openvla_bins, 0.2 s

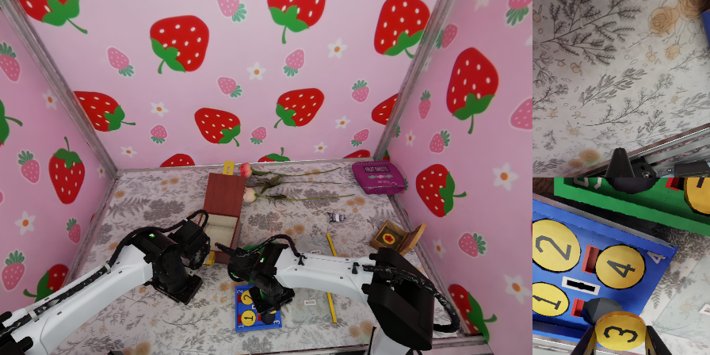R 15 345 703, 3 69 72, 91 -32 27, 39. L -212 305 670, -1 69 72, 90 32 -30, 0. Camera 810, 0 -68 -73

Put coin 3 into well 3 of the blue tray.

126 133 127 127 127 127 0 128 128 128 128 128 128 0
